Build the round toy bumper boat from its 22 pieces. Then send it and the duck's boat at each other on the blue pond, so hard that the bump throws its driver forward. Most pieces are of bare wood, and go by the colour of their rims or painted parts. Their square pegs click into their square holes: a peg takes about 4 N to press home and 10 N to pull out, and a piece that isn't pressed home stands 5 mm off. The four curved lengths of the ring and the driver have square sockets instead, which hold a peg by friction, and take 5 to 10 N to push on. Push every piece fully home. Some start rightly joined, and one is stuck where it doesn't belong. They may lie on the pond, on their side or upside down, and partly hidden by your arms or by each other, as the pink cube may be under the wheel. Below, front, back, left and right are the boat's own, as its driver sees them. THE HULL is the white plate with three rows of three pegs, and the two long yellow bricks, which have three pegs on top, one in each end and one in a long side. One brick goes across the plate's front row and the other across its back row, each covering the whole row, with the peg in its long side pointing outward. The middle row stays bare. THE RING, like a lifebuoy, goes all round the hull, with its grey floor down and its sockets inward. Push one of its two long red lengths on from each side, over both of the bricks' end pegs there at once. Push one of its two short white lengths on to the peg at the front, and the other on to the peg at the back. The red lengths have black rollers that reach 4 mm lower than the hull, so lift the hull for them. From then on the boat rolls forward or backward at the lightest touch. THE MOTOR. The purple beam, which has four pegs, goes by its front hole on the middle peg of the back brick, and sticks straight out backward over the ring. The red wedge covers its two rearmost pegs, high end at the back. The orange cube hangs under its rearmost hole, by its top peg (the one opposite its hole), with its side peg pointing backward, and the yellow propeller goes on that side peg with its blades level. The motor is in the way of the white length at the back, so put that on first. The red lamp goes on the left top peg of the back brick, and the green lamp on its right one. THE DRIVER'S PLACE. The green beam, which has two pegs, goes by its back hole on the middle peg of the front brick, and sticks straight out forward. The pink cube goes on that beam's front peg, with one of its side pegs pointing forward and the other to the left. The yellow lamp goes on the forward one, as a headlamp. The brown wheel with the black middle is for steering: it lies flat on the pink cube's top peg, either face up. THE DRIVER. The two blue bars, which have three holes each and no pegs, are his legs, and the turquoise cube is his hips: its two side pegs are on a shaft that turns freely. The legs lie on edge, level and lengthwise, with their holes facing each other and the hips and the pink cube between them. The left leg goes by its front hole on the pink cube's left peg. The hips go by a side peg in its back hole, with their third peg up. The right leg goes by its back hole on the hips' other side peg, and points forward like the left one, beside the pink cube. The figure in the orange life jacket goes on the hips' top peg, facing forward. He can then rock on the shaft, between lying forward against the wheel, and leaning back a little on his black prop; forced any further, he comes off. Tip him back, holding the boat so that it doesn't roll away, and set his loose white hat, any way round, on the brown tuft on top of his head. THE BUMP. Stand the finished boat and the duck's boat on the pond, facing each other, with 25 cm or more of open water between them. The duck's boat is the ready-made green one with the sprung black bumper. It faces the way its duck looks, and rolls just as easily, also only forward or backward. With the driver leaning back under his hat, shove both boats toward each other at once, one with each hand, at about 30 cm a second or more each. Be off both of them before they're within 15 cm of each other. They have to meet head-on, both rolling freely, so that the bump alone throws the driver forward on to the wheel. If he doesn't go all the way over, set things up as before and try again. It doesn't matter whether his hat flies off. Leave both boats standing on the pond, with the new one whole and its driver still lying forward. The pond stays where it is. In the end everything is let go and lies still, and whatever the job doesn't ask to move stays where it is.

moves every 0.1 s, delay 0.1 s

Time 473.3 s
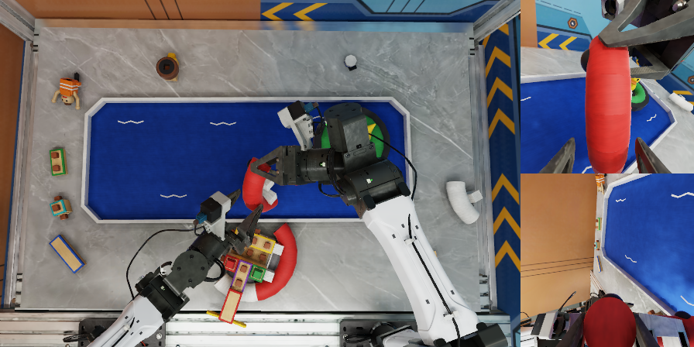C585 R495666269411546504546588513041 L494680255563526573576461448057

R500495501 L508505506
R499496500 L508506506
R499496500 L507505506
R500496501 L505505503
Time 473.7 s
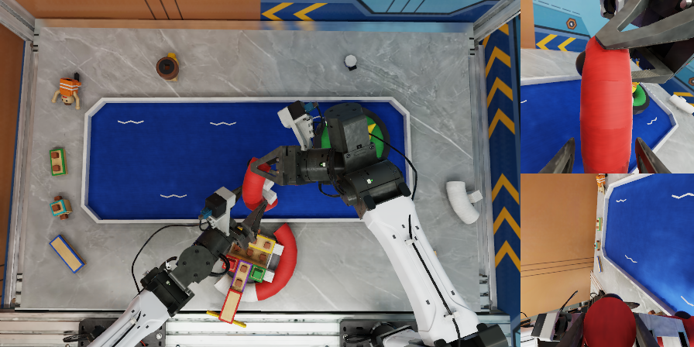C585 R495666269411546504546588514041 L496681257563526573576461448057

R500497501 L503506499
R500497501 L503506499
R500497500 L502507498
R500497501 L502508498498502502500
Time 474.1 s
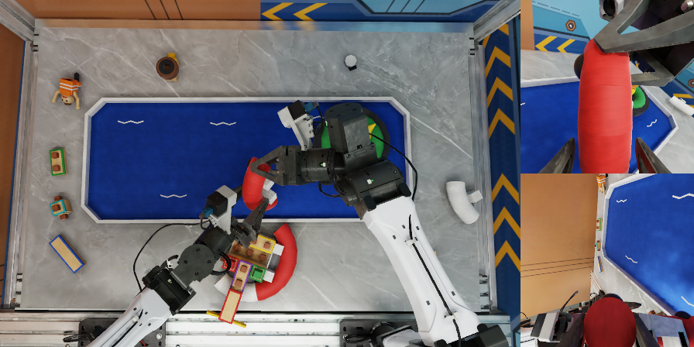C585 R495666269411546504546588514041 L497680257563524573576461448057

R500497500 L502508498498502502500
R500497500 L502508498498502502500
R499497500 L502508498498502502500
R500497500 L502508498498502502500
R500497500 L502508498498502502500
R500497501 L502508498498502502500
R500497500 L502508498
R500497500 L501506499
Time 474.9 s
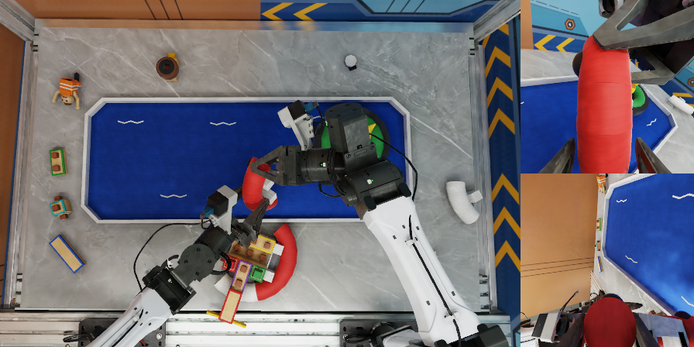C585 R495666269411546505546588514041 L497681257564526573575461447057

R500497500 L501503499
R500497500 L500501500
R500497500
R499498500
